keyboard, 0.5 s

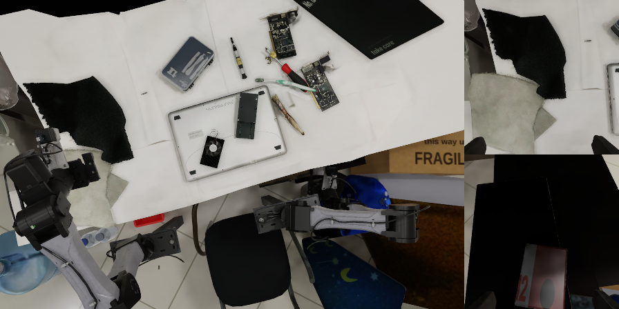R 330 1414 22, -8 68 73, 100 2 9, 83. L -380 920 44, -13 87 47, 97 2 23, 92. Camera 1554, 0 100 7, 100 0 0

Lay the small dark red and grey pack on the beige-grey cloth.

R> a5 f16 w12 i1 e1 j1 x1
